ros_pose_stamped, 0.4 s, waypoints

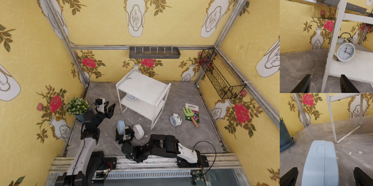R 211 170 62, 94 33 -6, 31 -92 -23, 88. L 315 240 242, 89 -45 -7, -44 -89 14, 50. Camera -130 61 894, 64 -2 -77, -2 -100 1
right_pose: {position: {x: 0.2106, y: 0.1702, z: 0.0621}, orientation: {x: -0.728, y: -0.036, z: -0.657, w: 0.192}}
right_gripper: {position: 0.0879}
left_pose: {position: {x: 0.3149, y: 0.2398, z: 0.2422}, orientation: {x: 0.722, y: -0.122, z: 0.650, w: 0.204}}
left_gripper: {position: 0.0504}

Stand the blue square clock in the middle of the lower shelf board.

right_pose: {position: {x: 0.2081, y: 0.1721, z: 0.0690}, orientation: {x: -0.709, y: -0.025, z: -0.677, w: 0.198}}
right_gripper: {position: 0.0882}
left_pose: {position: {x: 0.3149, y: 0.2398, z: 0.2421}, orientation: {x: 0.722, y: -0.122, z: 0.650, w: 0.204}}
